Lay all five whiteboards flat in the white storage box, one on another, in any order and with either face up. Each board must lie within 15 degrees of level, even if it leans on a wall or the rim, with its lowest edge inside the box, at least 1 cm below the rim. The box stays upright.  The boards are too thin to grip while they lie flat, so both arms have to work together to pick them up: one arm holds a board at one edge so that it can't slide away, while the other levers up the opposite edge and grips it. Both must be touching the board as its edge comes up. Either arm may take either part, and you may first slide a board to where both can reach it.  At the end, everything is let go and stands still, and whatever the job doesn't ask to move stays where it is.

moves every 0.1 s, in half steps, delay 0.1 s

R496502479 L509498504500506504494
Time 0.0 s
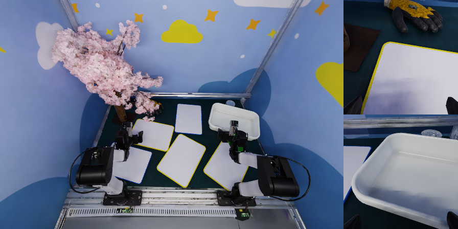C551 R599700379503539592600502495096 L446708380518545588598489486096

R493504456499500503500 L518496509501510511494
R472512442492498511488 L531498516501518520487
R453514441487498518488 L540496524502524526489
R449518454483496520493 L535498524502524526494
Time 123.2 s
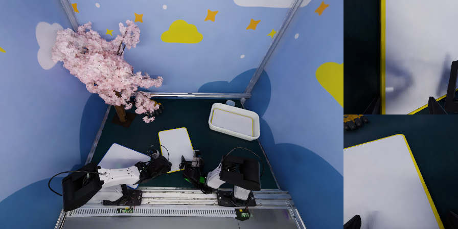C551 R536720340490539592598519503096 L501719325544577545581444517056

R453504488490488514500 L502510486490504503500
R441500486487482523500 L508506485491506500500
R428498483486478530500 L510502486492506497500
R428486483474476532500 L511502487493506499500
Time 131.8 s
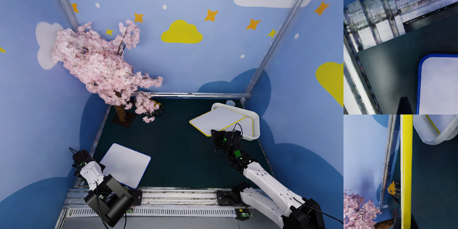C551 R568676365487540591518591463007 L397717310469595510536502593000

R582456588521576505494 L509516486493500499500
R586460586521576505494 L508516485493498499500
R591466583518576504494 L508516485493498499500
R580468558518562504494 L507512487495498498500
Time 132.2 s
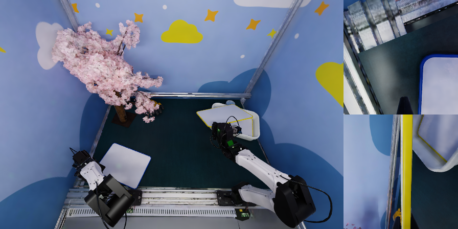C551 R574675377508538592510592461007 L398718309469595509537503593000

R580476553517560502494 L505506493
R581486555516560501494 L503502496
R574490551513556500494
R573502545513554500494
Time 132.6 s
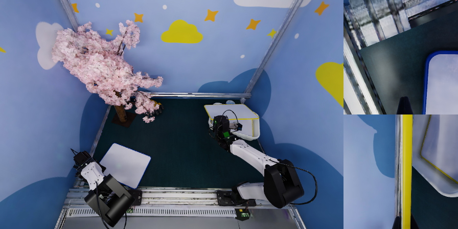C551 R582675388529536589500593462007 L398719308469595507536505593000

R568504535513550500494
R565506534512548498494
R562506528511544499494
R555500519511540499494
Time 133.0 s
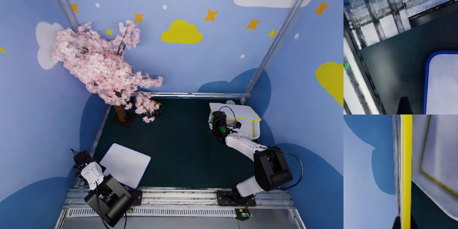C551 R587678394539536585495593463007 L398719308469595507536505593000

R548500509512534496494
R541504501510530497494
R538508498509528495494
R537510497507528496494
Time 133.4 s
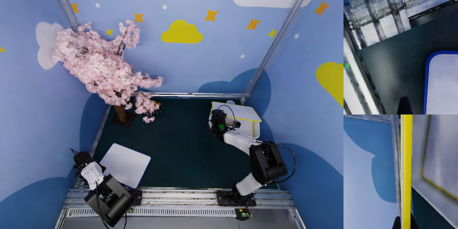C551 R590680398544535583492593465007 L398719308470595507536505593000

R537512497506526495494
R537512497506526495494
R536510495506526495494
R535506493506524495494
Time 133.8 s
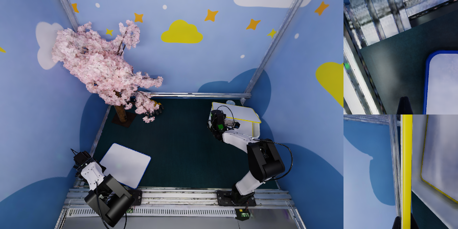C551 R591683399546534582492593465007 L398719308470595507536505593000

R534500491506524495494
R533498490506522495494
R532500488506522495494
R532500488504522495494
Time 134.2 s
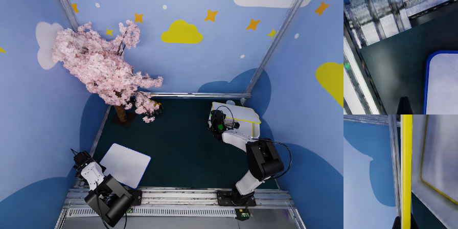C551 R591683399546534582491594467007 L398719308470595507536505593000

R534502487503522494494
R531504486502520495494
R526502489502518495494
R519502488502514495494
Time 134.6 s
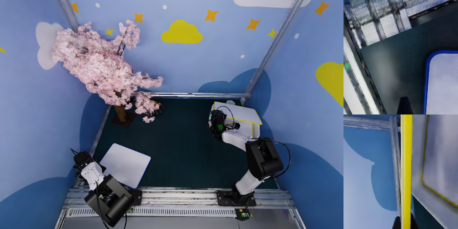C551 R593682399551532580490594468007 L398719308470595507536505593000

R513502491500510496494
R506502495
R502504495
R498506496
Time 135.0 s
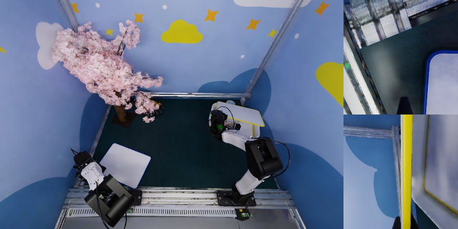C551 R595682398556530577490595470007 L398719308470595507536505593000

R497506499
R497506499
R497506499
R497506499
R499506498
R499506498
R497504499
hold
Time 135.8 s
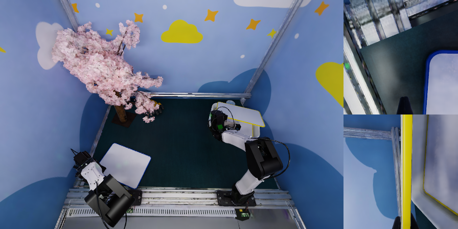C551 R595682397556530577490595470007 L398719308470595507536505593000

hold
hold
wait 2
R491516505
R486532507
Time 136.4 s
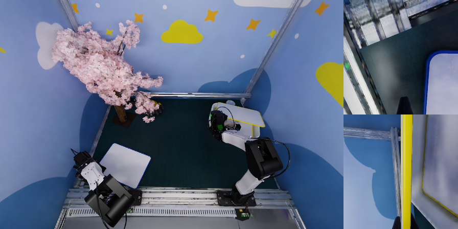C551 R595683397556531577491595469007 L398719308470595507536505593000

R488558506
R488572504
R492568502508502503494
R494556505511502503494
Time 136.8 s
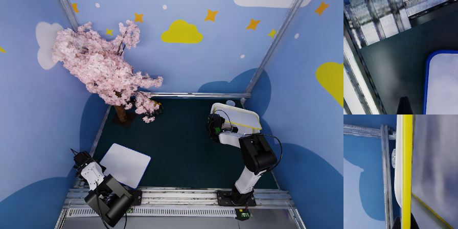C551 R595695397556534575492593464007 L398719308470595507536505593000

R493532508513502504494
R495516507515502503494
R496506505500502509516
R496498502487502514516
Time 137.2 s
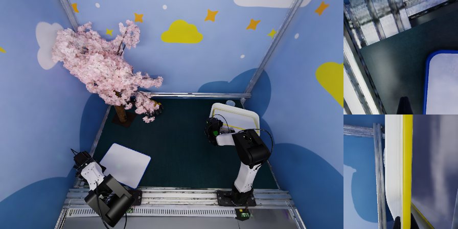C551 R594702398556533576490594467009 L398719308470595507536505593000

R496494502477500517521
R496492502473498518509
R498494496472496519513
R499496494469496518508
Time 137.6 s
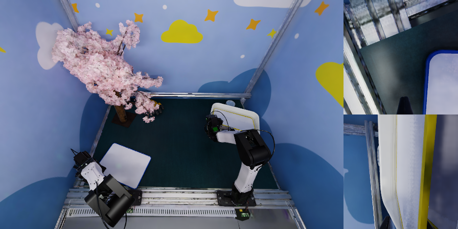C551 R593702399553544572484589457034 L398719308470595507536505593000

R495496491468496517510
R494492489469494514507
R493490486468494512510
R493488483468492512507
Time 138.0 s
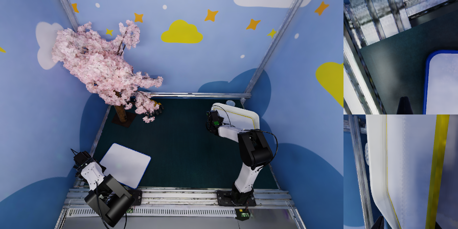C551 R593702400550556567481582446045 L398719308470595507536505593000

R490480480475494508509
R489476474485494506506
R487472471490496503509
R486462473494496501507
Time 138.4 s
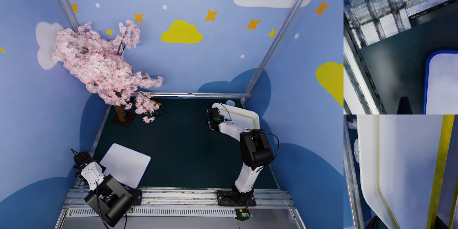C551 R592701398546565561480574436058 L398719308470595507536505593000

R482462473496496500510
R477464474497496499507
R473450465496494497500
R472438458495494494500
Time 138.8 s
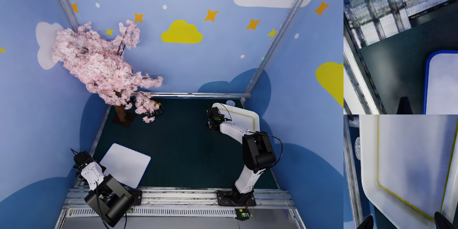C551 R589698395544566561483573434068 L398719308470595507536505593000

R474418455494494492500
R480404457495496491500
R493428465496500493500
R502460470495502494500
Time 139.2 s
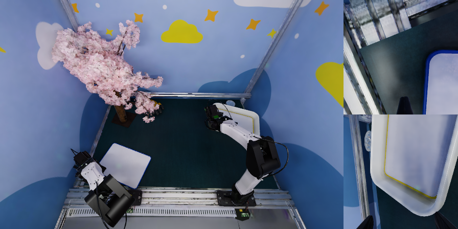C551 R584685391543564563488573433068 L398719308470595507536505593000

R508488476493504495500
R506496481494504497500
R504492487
R502490490
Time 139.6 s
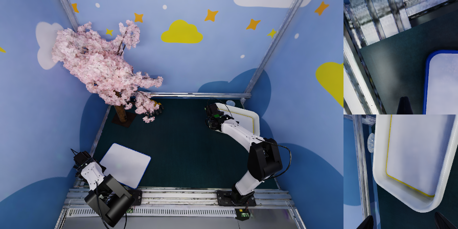C551 R585685389544565561489572431068 L398719308470595507536505593000

R501488493
R500488496
R501492497
R501494497
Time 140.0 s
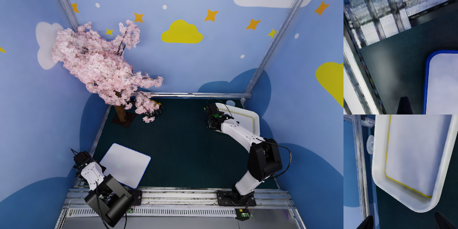C551 R585684388546566560489571431068 L398719308470595507536505593000

R500494500
hold
hold
hold
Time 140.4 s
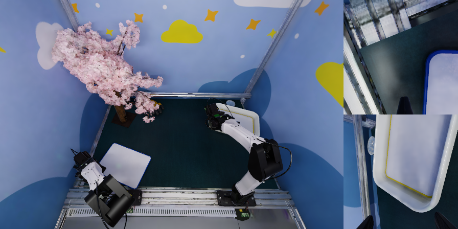C551 R585684388546566560488571431068 L398719308470595507536505593000

hold
L500510500
L500518500
L500524500
L498522501
L497518504
L497518504500500500500
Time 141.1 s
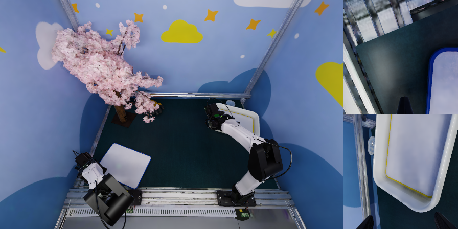C551 R585684388546566560488571431068 L399722307470595506536505593000

L499520503
L500520500
L499514503
L500512500
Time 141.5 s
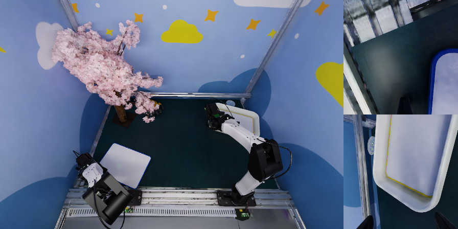C551 R585684388546566560488571431068 L399723307470595507536505593000

L502512499
L504512498
L504512498
L504512498
L504512498
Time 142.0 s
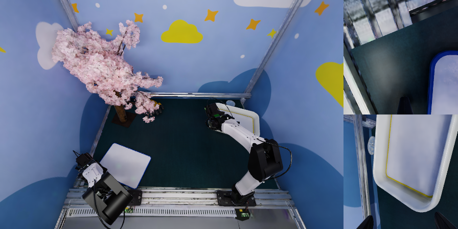C551 R585684388546565560488572431068 L398723308469595507536505593000

L504512498
L504512498
L504510498
L505510497
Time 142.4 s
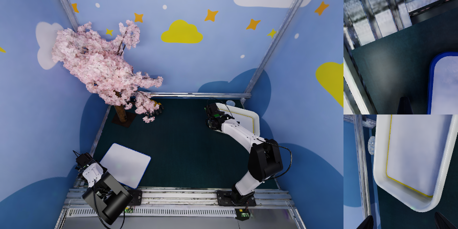C551 R585684388546565560488572431068 L398723308469595507536505593000

L505510497
L505512497
R488506502498492496500 L505498504
R473510505497484495500 L503484510501500497500
R449520506496472488505 L506484520
R432532508493462483505 L508486525503500496500
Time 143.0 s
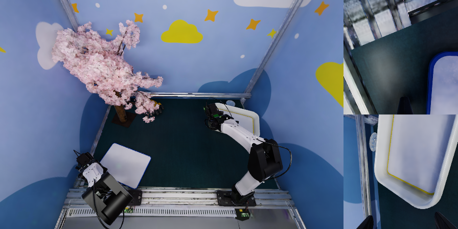C551 R581683389543564564494573432070 L399723309470595507537505593000

R423546504491454478506 L505488531504502498500
R420552503492452475500 L503488532504502500500
R420558501491452473505 L502488538505504502500
R419558500492452472500 L503488544507506505500
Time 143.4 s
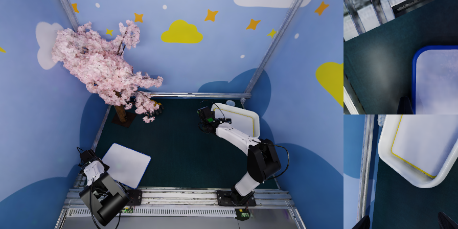C551 R570685389535561571514572432076 L401723312472596508539504592000

R417558496492452472505 L506486560509510509500
R419558492494452471500 L511486573509514513500
R418556491496452471505 L515486585511516517500
R418556486496452471500 L518486590512516519500
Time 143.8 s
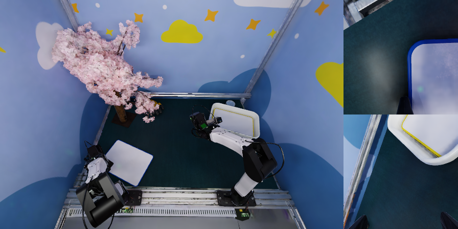C551 R554690388523557579542567439083 L406723321470594514550504587000

R420554481498452470505 L521486593515516519500
R421552478499452469500 L524486594516514518500
R500500500500500500500 L500500500500500500500
R500500500500500500500 L500500500500500500500
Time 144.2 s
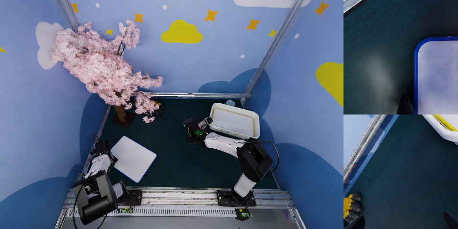C551 R543694385513555583561562450087 L409723328466593517556505582000

R511498503499506503500 L479500464501488493500
R503504496 L496502479
R503506496 L501502488
R504506498 L503500492
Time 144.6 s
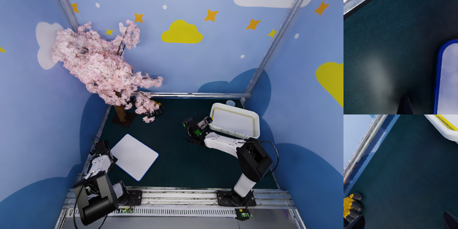C551 R544693385513554583559562449087 L408723326467593518553502585000

R505506497 L503502492
R505506497 L505498504496504502500
R505506497 L509496518500508504500
R505506497 L515492542503512510500
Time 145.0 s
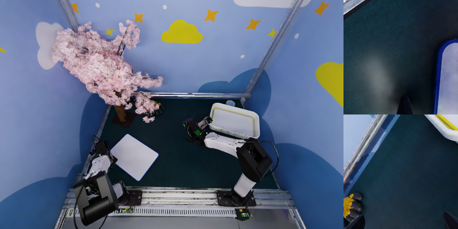C551 R544693385513554583559562449087 L408723327467593519555503583000

R505506497 L517486563507514514500
R505506497 L524486580510514515500
R505504497 L531486590515516515500
R504506498 L537486593519516515500
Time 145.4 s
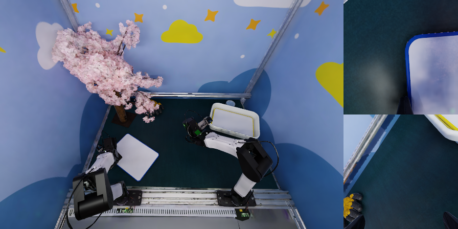C551 R544693385513555583559562449087 L414723335464591523565506576000

R504504498 L540486594522516516500
L544484592522516516500
L546484593523516513500
L550486591523516513500
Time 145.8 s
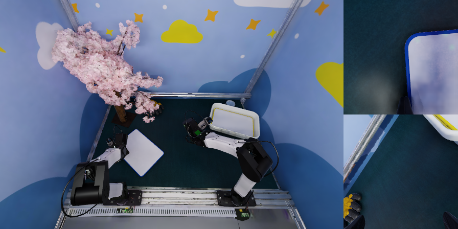C551 R544694385514555582559562449087 L422723347462586534574507567000

L552486590523518513500
L558486589523518510500
L561486586523520510500
L566486583523520509500
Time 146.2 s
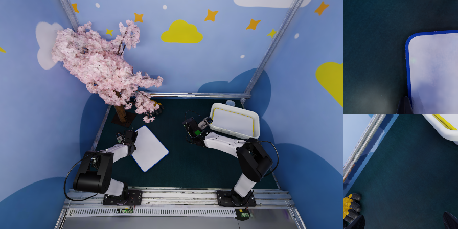C551 R544694385514555582559562449087 L430723357462582543581507559000

L569486581520520508500
L569486577515520503500
L567486571513520502500
L543486552509512500500
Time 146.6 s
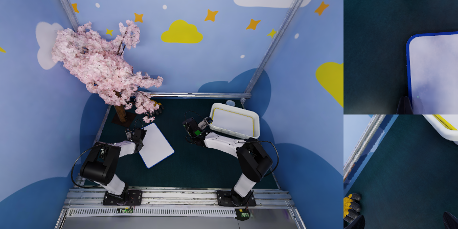C551 R544694385514555582559562449087 L442723367466577553588506548000

L537488544507510501500
L534488539505510502500
L529490534505508502500
L521488527505506502500
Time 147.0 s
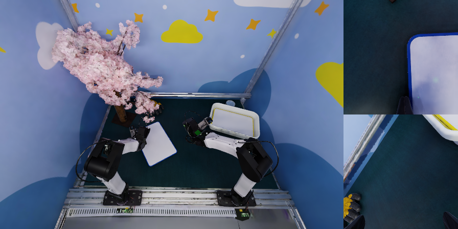C551 R544694385514555582559562449087 L447723371468577555590505544000

L499486516504500503500
L487486509503498505500
L484486508503498505500
L489468497503498505500
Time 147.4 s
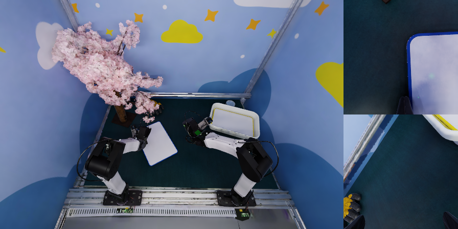C551 R544694385514555582559562449087 L447723371468577555590506544000

L491448487503498505500
L494450489505498504500
L495464494505498504500
L493486499501498506500
